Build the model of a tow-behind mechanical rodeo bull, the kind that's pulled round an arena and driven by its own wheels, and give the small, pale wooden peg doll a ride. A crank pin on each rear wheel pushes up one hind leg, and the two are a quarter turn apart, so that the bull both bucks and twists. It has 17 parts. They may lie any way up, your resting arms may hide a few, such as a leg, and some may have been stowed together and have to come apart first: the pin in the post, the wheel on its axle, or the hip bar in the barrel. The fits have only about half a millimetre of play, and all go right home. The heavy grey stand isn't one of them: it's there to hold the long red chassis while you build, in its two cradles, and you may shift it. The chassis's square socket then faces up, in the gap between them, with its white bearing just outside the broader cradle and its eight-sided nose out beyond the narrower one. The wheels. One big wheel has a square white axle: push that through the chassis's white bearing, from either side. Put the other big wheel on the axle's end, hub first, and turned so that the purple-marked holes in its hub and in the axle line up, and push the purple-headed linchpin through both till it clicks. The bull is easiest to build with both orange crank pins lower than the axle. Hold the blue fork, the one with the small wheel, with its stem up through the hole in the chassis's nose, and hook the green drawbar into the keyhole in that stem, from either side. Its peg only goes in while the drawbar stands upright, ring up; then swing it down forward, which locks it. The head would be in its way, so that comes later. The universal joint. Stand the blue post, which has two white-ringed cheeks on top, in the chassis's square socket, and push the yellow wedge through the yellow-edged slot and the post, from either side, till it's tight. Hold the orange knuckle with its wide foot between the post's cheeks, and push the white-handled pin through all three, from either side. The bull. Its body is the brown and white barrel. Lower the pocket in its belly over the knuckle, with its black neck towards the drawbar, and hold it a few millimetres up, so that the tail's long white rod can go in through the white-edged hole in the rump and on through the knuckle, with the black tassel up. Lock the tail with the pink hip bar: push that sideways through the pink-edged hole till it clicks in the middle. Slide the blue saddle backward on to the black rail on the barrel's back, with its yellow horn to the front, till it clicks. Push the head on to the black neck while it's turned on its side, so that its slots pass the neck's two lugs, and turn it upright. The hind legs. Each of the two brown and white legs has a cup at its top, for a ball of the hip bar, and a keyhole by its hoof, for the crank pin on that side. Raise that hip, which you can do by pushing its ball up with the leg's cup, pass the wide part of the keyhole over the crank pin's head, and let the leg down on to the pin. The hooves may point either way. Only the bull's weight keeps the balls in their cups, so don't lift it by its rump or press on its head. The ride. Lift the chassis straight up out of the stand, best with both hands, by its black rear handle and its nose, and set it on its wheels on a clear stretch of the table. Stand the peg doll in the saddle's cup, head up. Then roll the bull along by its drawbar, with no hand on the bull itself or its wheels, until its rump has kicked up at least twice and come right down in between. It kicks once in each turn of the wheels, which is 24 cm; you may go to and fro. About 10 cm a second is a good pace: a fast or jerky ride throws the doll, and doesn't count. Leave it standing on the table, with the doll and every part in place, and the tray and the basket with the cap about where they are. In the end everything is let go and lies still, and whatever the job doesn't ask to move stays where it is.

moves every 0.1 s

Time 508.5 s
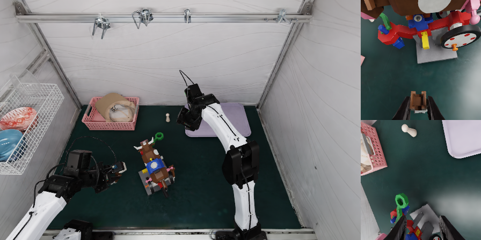C549 R504676395461587531586546479045 L440687335551573546538529412021

R483522576547485484500 L547499487501482480490
R477523571547485483500 L542500491501483483490
R472521567548484483500 L538501494501485484490
R470517566548484483500 L530499500502490488490
R473518565548484483500 L526497504503494491490
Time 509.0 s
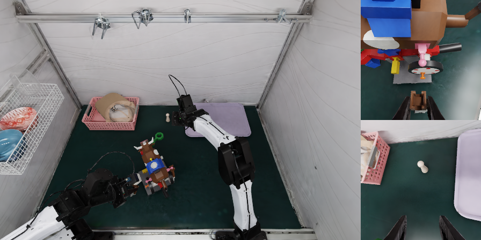C549 R497686411466573559594531515045 L457690325559566546544522413021

R476520560546486484500 L523495510503496494490
R477520554543486485500 L522496512503498496490
R479522546534489488500 L520496512503499497490
R480522540527491491500 L519492513504499496490
R485524530515495495500 L514491509503499497490
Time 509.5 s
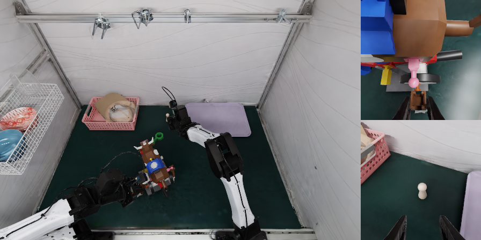C549 R490702427464553577591502541045 L463693327559568545544520412021

R488523524506499498500 L510489506503500497490
R490508520504501501500 L507487505504500496490
R492497516505502502500 L506488505504499496490
R495497511504502502500 L506488505504499496490
R496501509504502502500 L506488505504499496490
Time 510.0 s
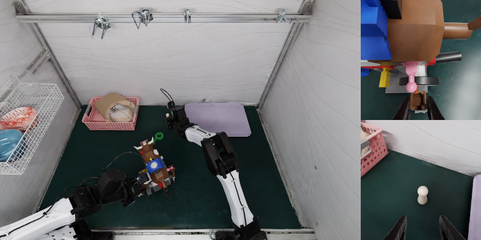C549 R489705430464552577591500542045 L464693327559568544544520412020

R496502509503502502500 L505488506503499496490
R496501509503502502500 L505488506503499496490
R496502509503502501500 L505489505503499497490
R497502508503501501500 L504491504502499497490
R498502505 L502495503
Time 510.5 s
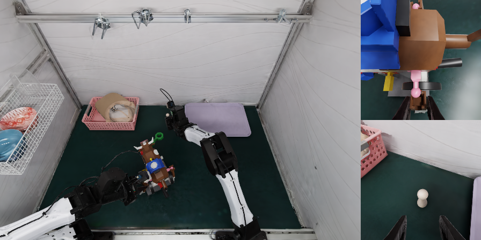C549 R488705432464551578591499542045 L466691328560565547545521413020

R499501503 L501498501
R499498502
R499497502
R499498501
hold
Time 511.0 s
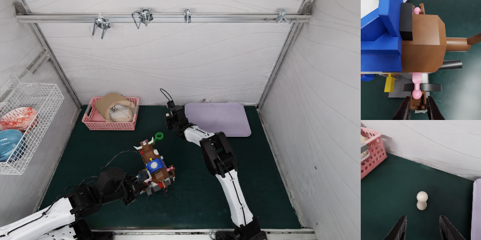C549 R488705433464549579591499541045 L466690328561564547545520413020

hold
R500502499
R500502499
R500502499
R500502499
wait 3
R500508504498500500500 L500500503501499500490
R499514509496500499500 L501499506503497500490
R497515515496500499500 L501500504502498500490
R497514516497500499500 L502500501501499500490
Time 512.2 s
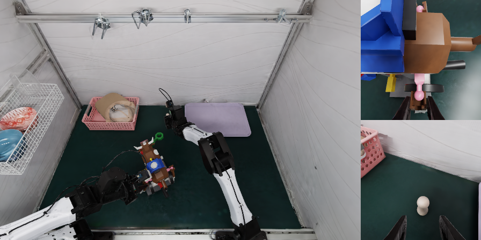C549 R486707436465550579591500541045 L466691329559564548547522414020

R497512514 L503498500
R497511512 L504496499501501499490
R497510510 L504494500
R497509509 L503493499
R499507507 L504489498501502495490
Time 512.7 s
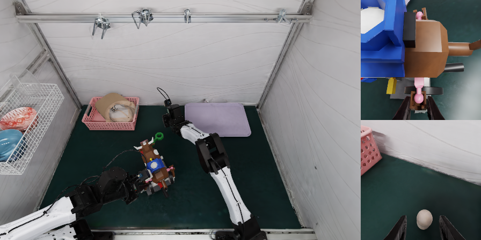C549 R483711441465550579591499541045 L467689329560564549546522414020

R500505505499500500500 L505487497500504492490
R501504503 L503486497500504491490
R501502502 L503485498500503490490
R502500503 L502485498500503490490
R502499502 L502485498500503490490
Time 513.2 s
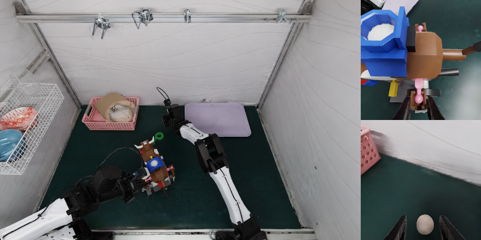C549 R482712443465550579591500541045 L467685329566558547547518413020

R502499501 L502485498501503490490
R502501501 L503486498501503490490
R503502501 L502491499502502493490
R503502501 L500496501502501496490
R502502500
